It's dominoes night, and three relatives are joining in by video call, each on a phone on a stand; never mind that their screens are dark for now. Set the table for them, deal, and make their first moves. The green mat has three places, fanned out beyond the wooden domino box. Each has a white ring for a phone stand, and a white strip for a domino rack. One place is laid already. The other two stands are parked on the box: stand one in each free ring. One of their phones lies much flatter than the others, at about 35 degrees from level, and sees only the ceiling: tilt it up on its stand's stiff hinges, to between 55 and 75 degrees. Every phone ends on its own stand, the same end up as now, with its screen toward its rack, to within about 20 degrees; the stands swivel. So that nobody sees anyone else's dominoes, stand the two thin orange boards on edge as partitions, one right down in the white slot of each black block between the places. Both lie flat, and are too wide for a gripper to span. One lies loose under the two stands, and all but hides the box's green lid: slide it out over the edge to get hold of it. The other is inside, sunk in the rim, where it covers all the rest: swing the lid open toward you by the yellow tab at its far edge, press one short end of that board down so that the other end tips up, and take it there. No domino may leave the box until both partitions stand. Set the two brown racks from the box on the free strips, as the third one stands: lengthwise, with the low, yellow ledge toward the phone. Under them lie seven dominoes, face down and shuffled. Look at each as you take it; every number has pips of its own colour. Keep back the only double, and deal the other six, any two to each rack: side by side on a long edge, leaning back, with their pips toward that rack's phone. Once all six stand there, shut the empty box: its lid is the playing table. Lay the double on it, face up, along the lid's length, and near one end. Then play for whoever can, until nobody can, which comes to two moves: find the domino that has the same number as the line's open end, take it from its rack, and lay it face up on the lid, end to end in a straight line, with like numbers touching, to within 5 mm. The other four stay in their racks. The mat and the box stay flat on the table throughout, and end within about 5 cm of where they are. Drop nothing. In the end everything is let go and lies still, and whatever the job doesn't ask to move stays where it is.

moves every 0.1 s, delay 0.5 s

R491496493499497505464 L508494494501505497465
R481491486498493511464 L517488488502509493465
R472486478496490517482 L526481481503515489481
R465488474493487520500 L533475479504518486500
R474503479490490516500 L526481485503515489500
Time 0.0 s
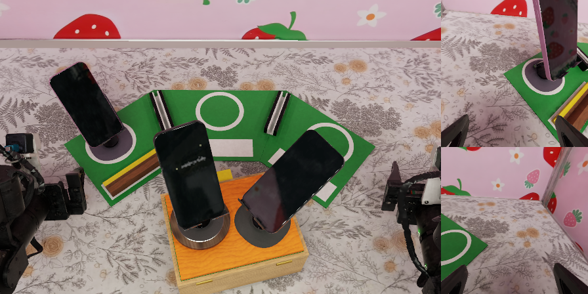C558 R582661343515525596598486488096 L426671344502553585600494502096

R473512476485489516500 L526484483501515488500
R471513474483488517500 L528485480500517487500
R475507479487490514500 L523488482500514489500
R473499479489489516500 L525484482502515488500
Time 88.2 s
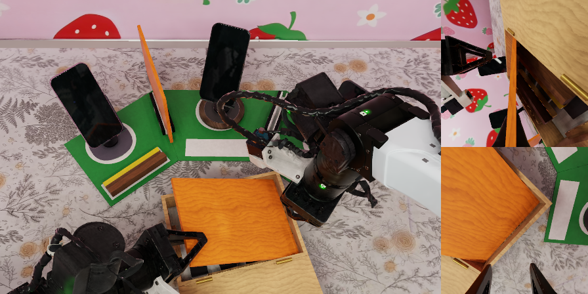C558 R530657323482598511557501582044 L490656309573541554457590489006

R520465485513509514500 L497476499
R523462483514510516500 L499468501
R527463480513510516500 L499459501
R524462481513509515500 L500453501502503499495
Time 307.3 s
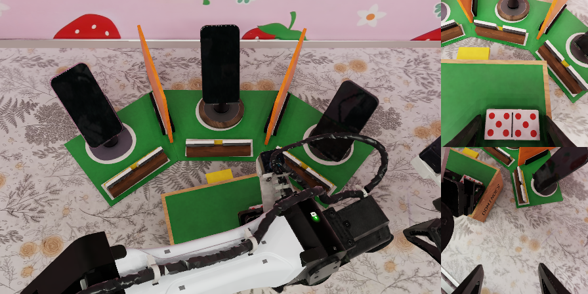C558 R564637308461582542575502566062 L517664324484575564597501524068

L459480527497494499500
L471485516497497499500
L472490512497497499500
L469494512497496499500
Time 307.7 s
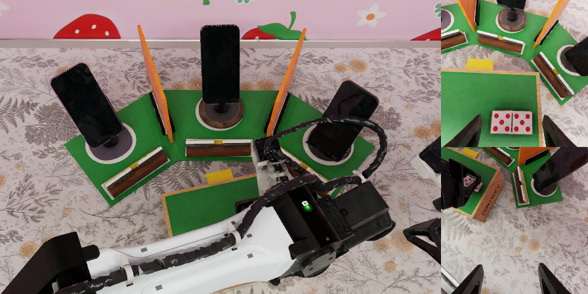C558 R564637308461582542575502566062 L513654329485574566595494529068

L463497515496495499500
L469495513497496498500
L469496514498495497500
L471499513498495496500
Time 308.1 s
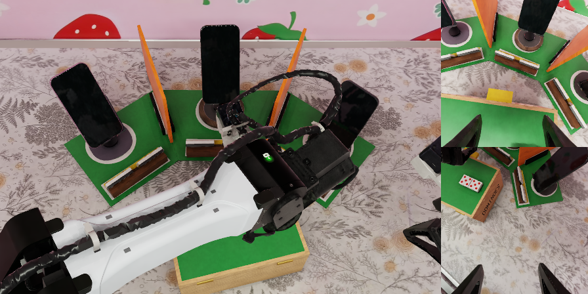C558 R564637308461582542575502566062 L503652337479575563593494537068

L468503516498493495500
L476500514499495495500
L476502516500495494500
L477506517500495494500
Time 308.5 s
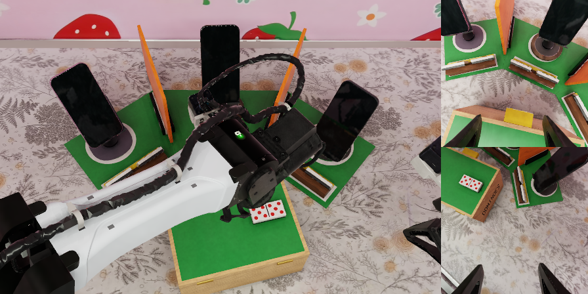C558 R564637308461582542575502566062 L492655342472577557589499545068

L473511519500494494500
L479507516500495495500
L480511517500496495500
L483516517499497495500
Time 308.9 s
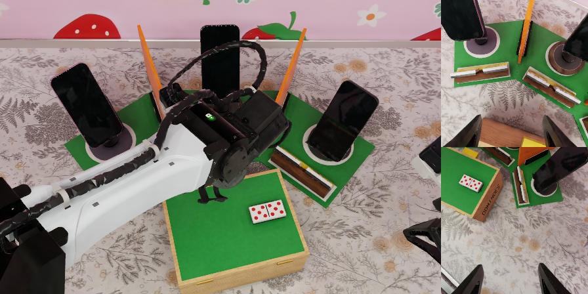C558 R564637308461582542575502566062 L483658347469579553585499553068

L483521517499497496500
L483522516498497497500
L489519511498499498500
L494516507
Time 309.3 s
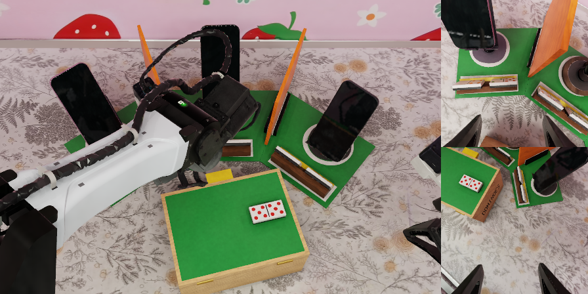C558 R564637308461582542575502566062 L474662354467580550580495560068

L497515506499501498500
L496515505
L495515505499500498500
L495515504
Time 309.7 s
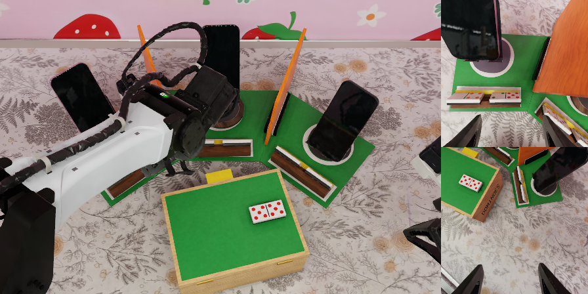C558 R564637309462582542575502566062 L468666358466581547576494564068

L496514504
L497514503498501499500
L496513503
L497511502
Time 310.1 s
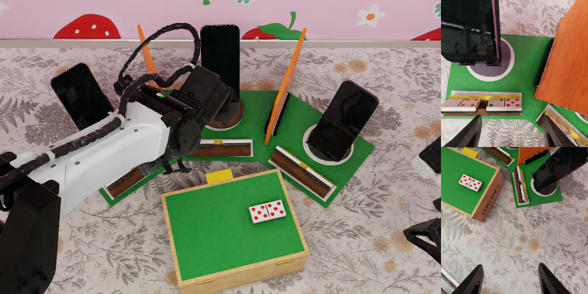C558 R564637309462582542575502566062 L467669360466582547576493565068

L499507501
L500504501
L500504500
L500504500
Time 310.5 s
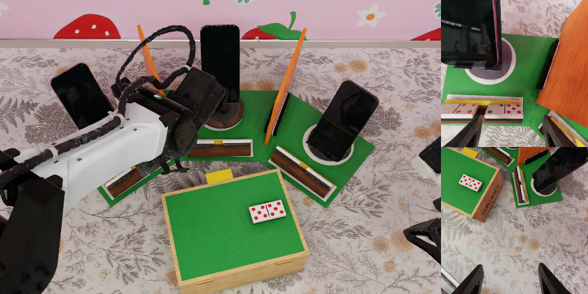C558 R564637309462582542575502566062 L466672361466582546575494566068

L500504500
L499504500
L499503499
hold
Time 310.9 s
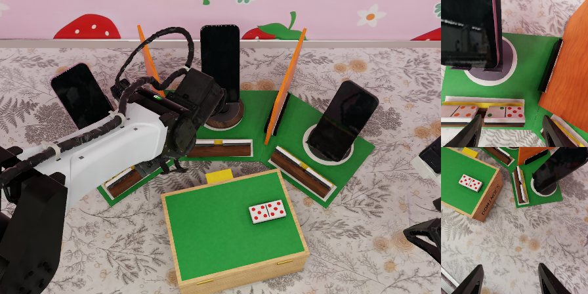C558 R564637309462582542575502566062 L466673361466582546575494566068

hold
hold
hold
hold
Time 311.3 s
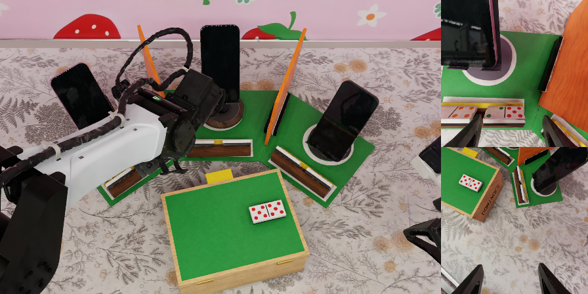C558 R564637309462582542575502566062 L466674361467583546576494565068

L497500498
L495501496
L495506496498500501500
L497505499
L500501502
L500504501499500501500
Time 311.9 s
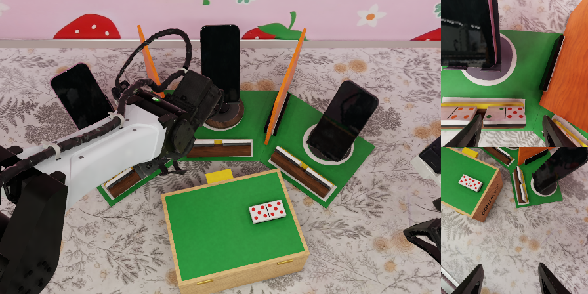C558 R564637309462582542575502566062 L466675361467583546576494565068

L499507499
L499510498497500502500
L499512498497500502500
L499513498497500502500
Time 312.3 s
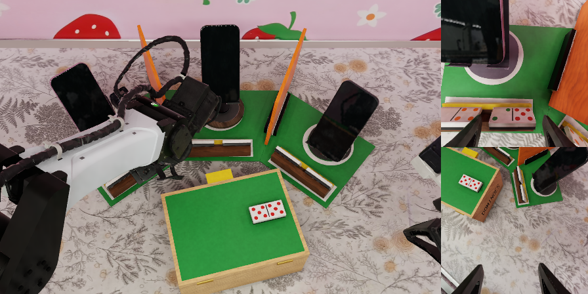C558 R564637309462582542575502566062 L465677360467583544576496565068

L499511498497500502500
L499508499
L499505499
L500503500
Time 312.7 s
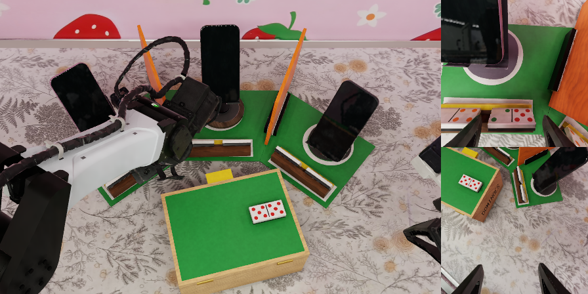C558 R564637309462582542575502566062 L464678360466584543576497565068

L500503500
L500503500
L500503500
hold
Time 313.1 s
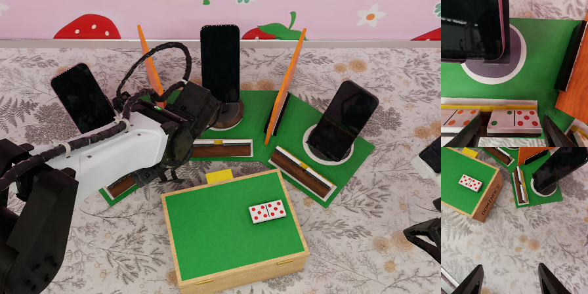C558 R564637309462582542575502566062 L464681359465584542576499565068

hold
L500500501500500500478
L501499501500500500478
L501499500500500499488
L501499500500500499492
L500499500500500499492
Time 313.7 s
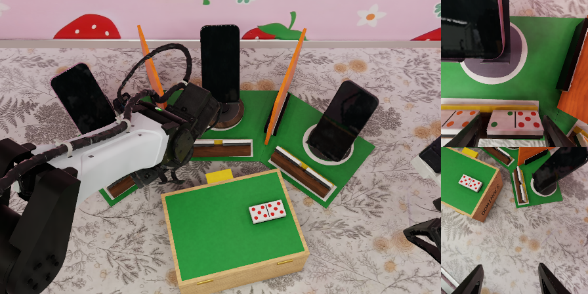C558 R564637309462582542575502566062 L464681359465584541576500565068

L500499500500500500492
L502487502503500498490
L503475504506500496490
L504460504508500496490
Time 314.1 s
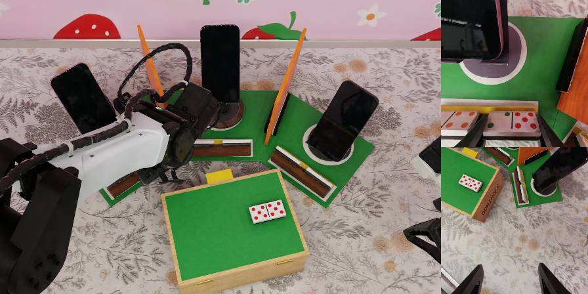C558 R564637309462582542575502566062 L464681359465584541576500565054

L504446504510501495490
L504448504510501495490
L503448493511504499490
L502453481510507503490
L498458472509509506490
R491501499499498501500 L500459468511511508490
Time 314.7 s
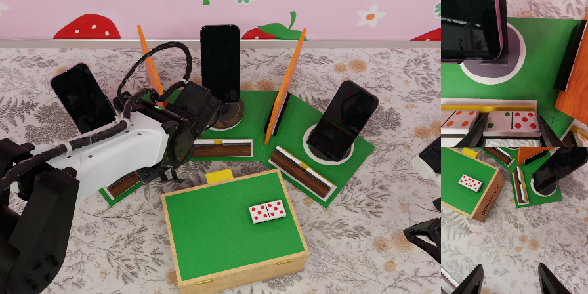C558 R564637309462582542575502566062 L465676360467583544576496565053

R482502498497495501500 L501459468514512508490
R476503497496493501500 L500461468515512509490
R469503497494491501486 L502464470515512509490
R463502497493490501486 L504466473516511509490
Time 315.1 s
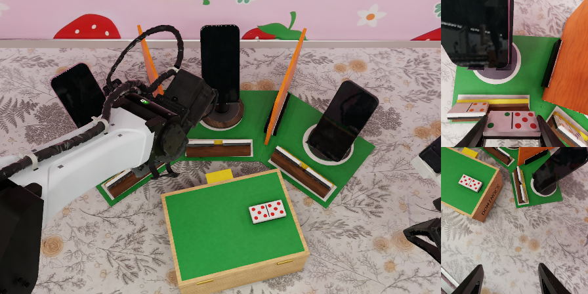C558 R564637309462582542575502566062 L464666353469581550580494559053

R458502497493488501493 L504469473516511509490
R458503497492488501500 L505472472516511510490
R458503498492489501500 L506474472516512510490
R460503499492489501500 L507475475515511509490
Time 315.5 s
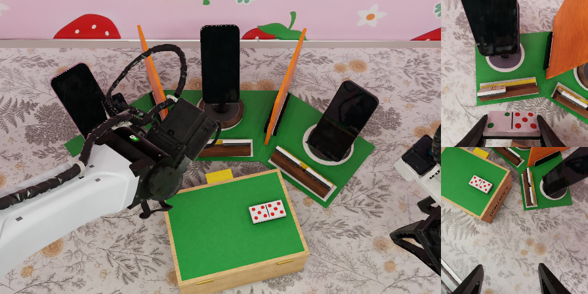C558 R557638308457583535570505572056 L465659342471575559588496548053

R459503499492488502500 L508478473515511509490
R458503498491487502500 L509480472515511509490
R460502497491488503500 L508483472515511508490
R459501495491486504500 L508486470514511508490
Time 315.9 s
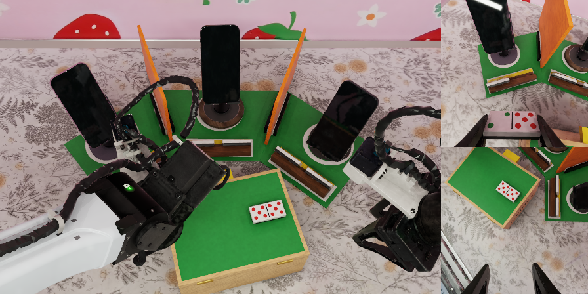C558 R541639307452585519555513582049 L469654330474565571595502532053

R459502492490486504500 L508488468515511508490
R461502491490486503500 L508489468514510507490
R463502488489485503500 L507491467513509506490
R464502486489485503500 L505491465513508506490
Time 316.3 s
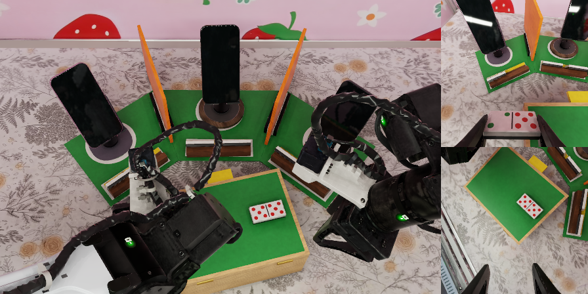C558 R529640308450586507545519587049 L473653321480557579598508519053

R463502485489484503500 L503493462513508506490
R474502485490487502500 L497493473511505504490
R473502483490486502500 L493494478510503504490
R469502481489485502500 L493496480510502504490
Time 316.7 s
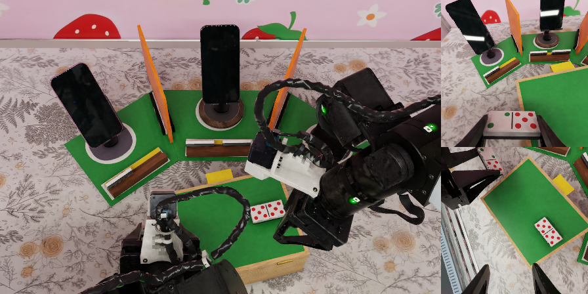C558 R515641308448585493531527591049 L479653308489548587598518502053

R464503480489483502500 L494497478510503505490
R462507477488483502500 L495497484508502504490
R464510474488484501500 L492493494507500501490
R468510474489485501500 L492490501506498499490
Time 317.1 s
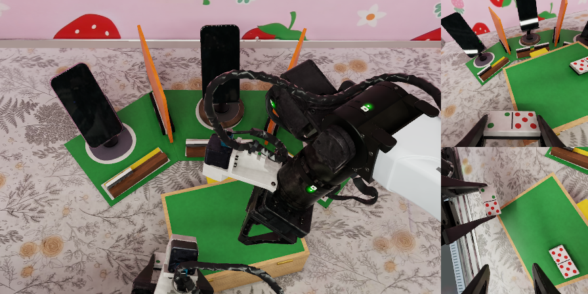C558 R506641308448584483521532592049 L482653299496543590598521494053

R473513474490488501500 L494490502506499499490
R480514475491491500500 L495491502506499499490
R485514478492493500500 L495491502505499499490
R486513482494495501500 L495493501504499499490
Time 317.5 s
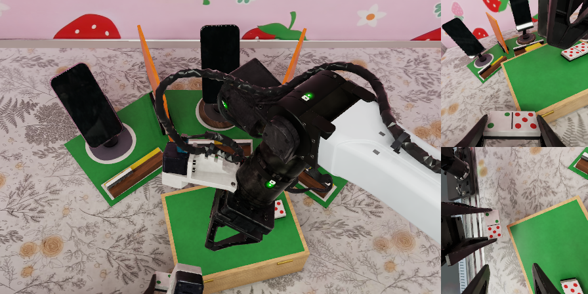C558 R491643304450581468504539592049 L482655292498539592596526491053

R490509487495496501500 L496495500
R493509489495498501500 L497497500
R495511489495499500500 L498499500
R495513488495499499500
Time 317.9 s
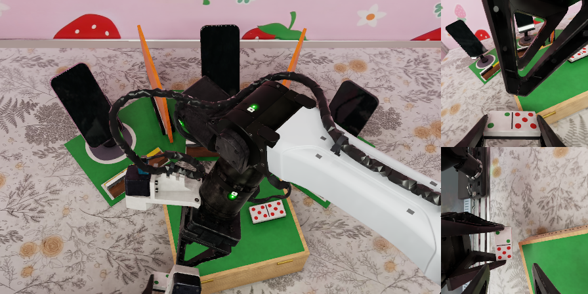C558 R485647299454579460497543590049 L482654293498537593596526492053

R496515486494499498500
R497515485494499498500
R498517486494499498500
R498516487494499498500
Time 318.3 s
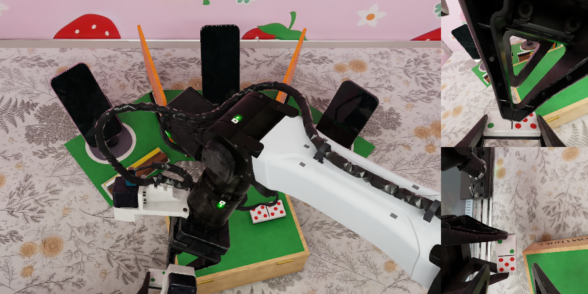C558 R481648298453578460494542590049 L481652293497534594596526494053

R499512489494499498500
R500510490495499498500
R502510490494499498500
R502510490494499498500
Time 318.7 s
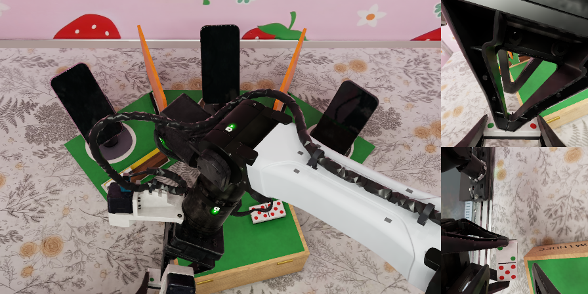C558 R480651296453578459494543590049 L480652293497534594596526494053

R503510489494499498500
R503509489494498498500
R502508491495499498500
R501504494497499499500
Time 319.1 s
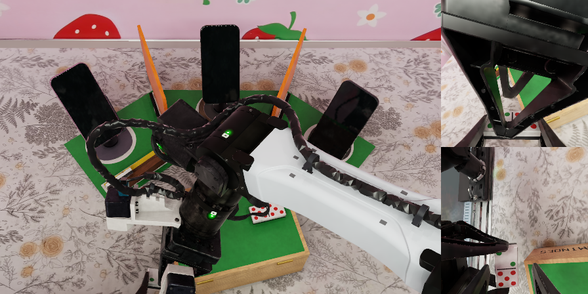C558 R479651296452578460494543590049 L480652293497534594596526494053

R502502495
R501500497
hold
hold
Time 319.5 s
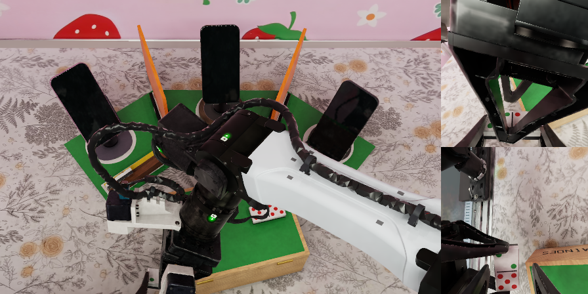C558 R479653295453577457494545589049 L480652293497534594596526494053

hold
hold
R501499500500500500470
R500499501500500500470
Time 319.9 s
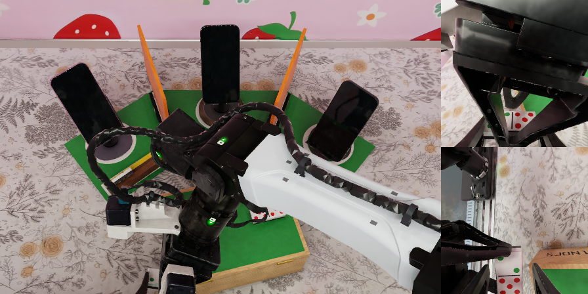C558 R479654294454577456494547588049 L480652293497534594596526494053

R500499501500500500484
R500499501500500500492
R500499501500500500492
R500499501500500500492
hold
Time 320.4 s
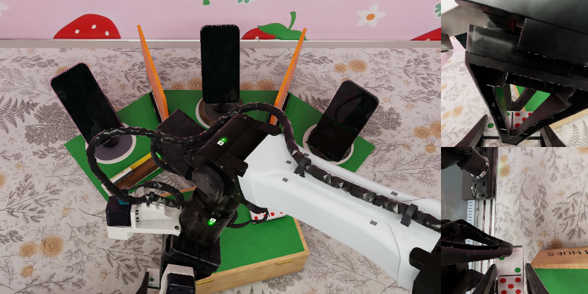C558 R480654293454577455494547588026 L480652293497534594596526494053

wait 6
L500500500500500500516
L500500500500500500516
L500496489500500500512
L500492479
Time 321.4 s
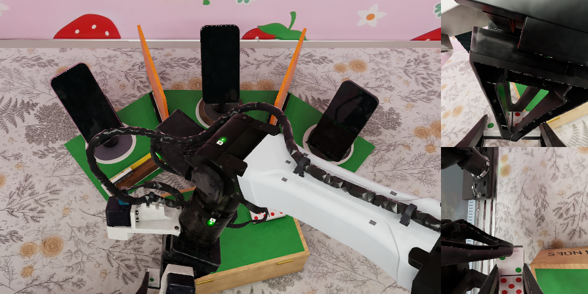C558 R480654293454577455494548588026 L481652293497534594597525494053

R506496511506498499490 L496486474496504500500
R513492521511496497490 L489483475493506499500
R520494531518492494490 L475481485488509500500
R528501537522490491490 L469480492485512499500
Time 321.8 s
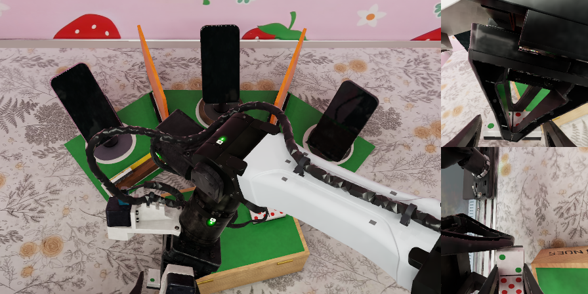C558 R480653293455577455494548588026 L480653293497535594596526494068

R533515537524489488490 L464484499483515502500
R535523536524488487490 L466488502483518505500
R534528537525487487490 L469493507483520507500
R534531538525487488490 L471495510483522508500
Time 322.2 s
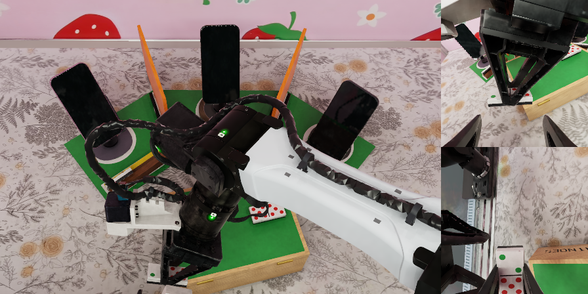C558 R481649299456581461491539592026 L478647284507542590596520483068

R525525529519490491490 L485499506488519508500
R522520527517491493490 L493498509488521507500
R519516526517492496490 L497498514486524506500
R519515521514494496490 L495491517489520501500
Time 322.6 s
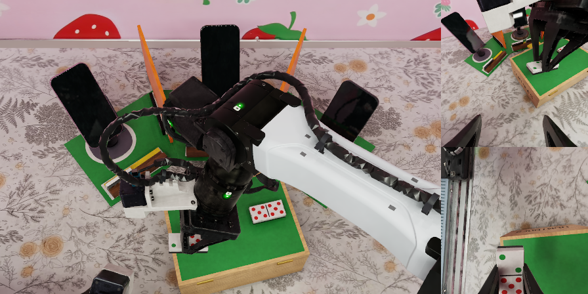C558 R489652308465590474486522596026 L465641286518555582595513471068

R514508516512496497490 L504482519491524496500
R507497512510497500490 L515479519494527495500
R503493509509497501490 L513480524495523495500
R504493506507498500490 L514482522497521495500
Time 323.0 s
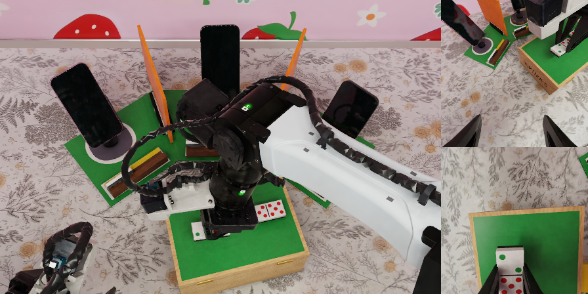C558 R495660315474595484479511597026 L453642291517570569592514463068

R505493505506498500490 L515483516500519495500
R505493504506499500490 L512482514501515495500
R504493503505499500490 L508483514502512496500
R503496503503500500490 L506484514501509496500
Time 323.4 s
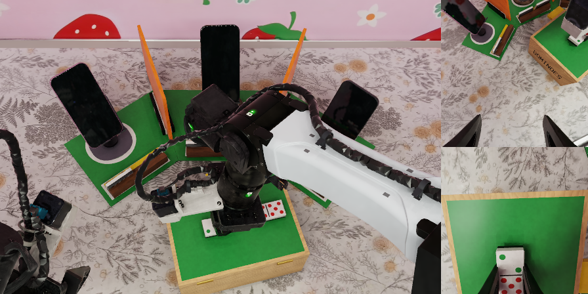C558 R498664318477596488477507597026 L447641298522580556588508454068

R501499502 L506485514502508496500
R501502501 L505486513502507496500
R501502500 L505485514502507497500
R501502499 L504485514502506497500
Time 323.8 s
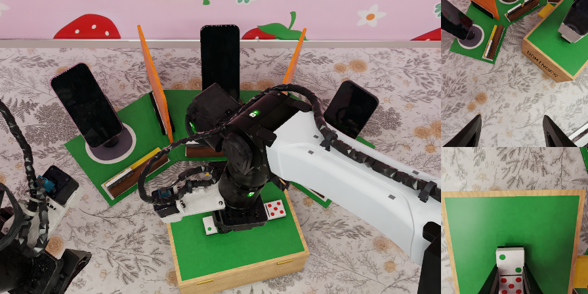C558 R499662318477597492475502597026 L448640302530582548582504443068

R500502499 L505485512503505497500
L505487509503504497500
L505488507504503497500
L505488507504503497500
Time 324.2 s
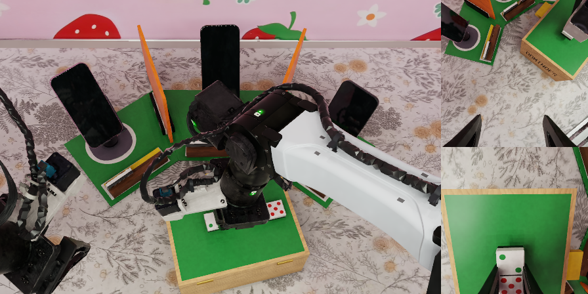C558 R499661319476597493475501597026 L447639305533584543579500439068

L504488508504502497500
L504488508504502497500
L504489507504501497500
L503493505503501498500
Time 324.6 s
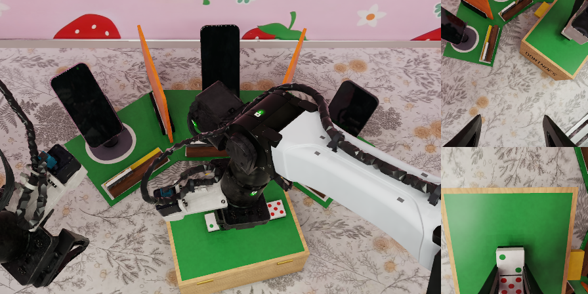C558 R499661319477597493475501597026 L447639305533585541578500437068

L502496504
L501497504
L501498503
L500499502
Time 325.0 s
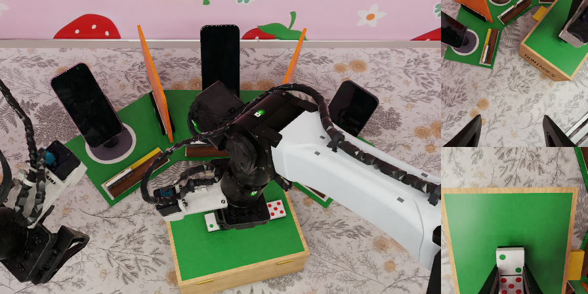C558 R499661319477597493475501597026 L448637306536584542577499436068

hold
hold
hold
hold
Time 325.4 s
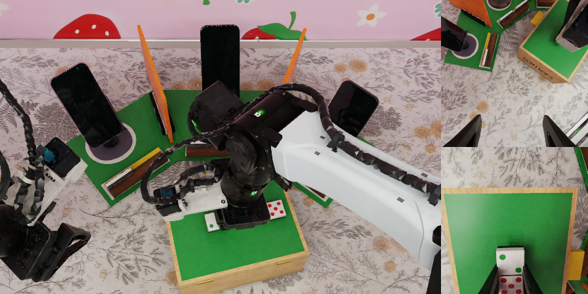C558 R499661319477597493475501597026 L449636307537583543576499436068

R503503501500500499490
R506506501500500498490
R508507501500500497490
R511509502501500496490
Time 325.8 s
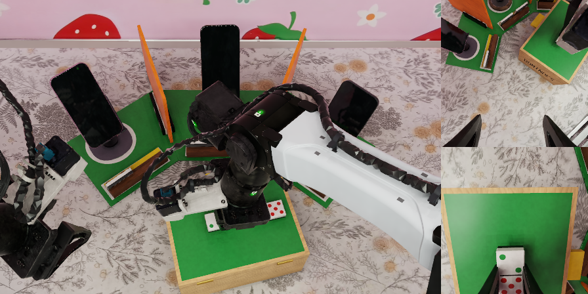C558 R499662319477597493475501597026 L449636307537582543576500436068

R510508502501500496490
R510508503501500497490
R509506504
R510506504
R509505504
R507503503
R505501502
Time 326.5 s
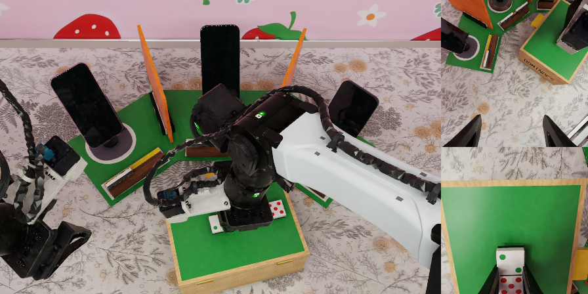C558 R501663319479597493476502597026 L449636307537582543576500436068

R504500502502499499490
R504500502
R504500502
R504500502
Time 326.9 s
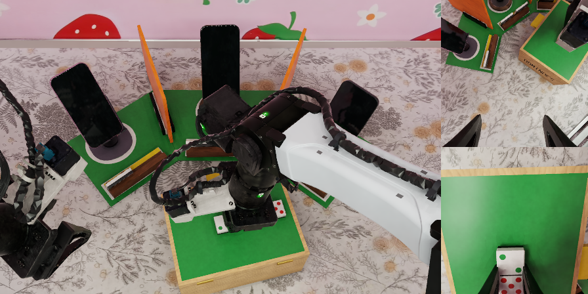C558 R503665320479598492477503597026 L449636307537582543576500436068

R504500502
R503499502
R503499501
R503499501
R502499501
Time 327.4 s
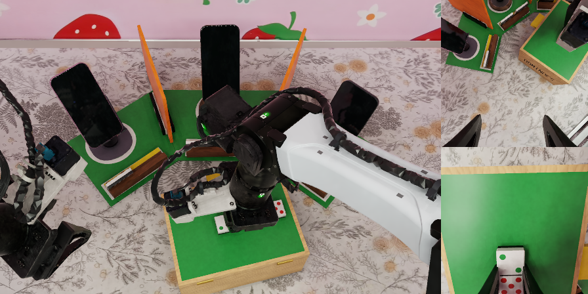C558 R503665320479598492476502597026 L449636307537582543576500436068

hold
hold
hold
R501499499500500500519
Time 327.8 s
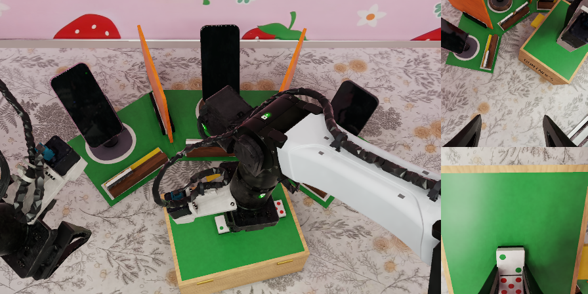C558 R503665320479598493476502597026 L449636307537582543576500436068

R500499499500500500519
R500499498500500500513
R497498497
R497487497502499504500 L509504510500497500500
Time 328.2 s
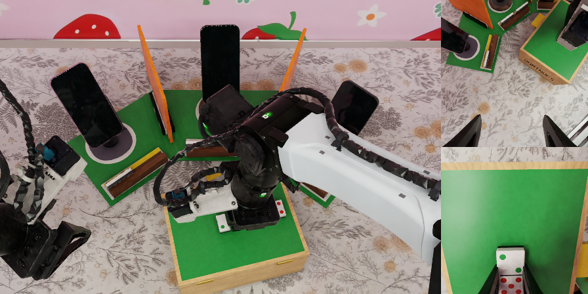C558 R504665320480598494476501597028 L449636307537582543577500436068

R496477498504499506500 L518508520500494499500
R497471499505500507500 L526512530500491499500
R496470500505501507500 L528513537500488498500
R497474499503501506500 L527512541501486498500
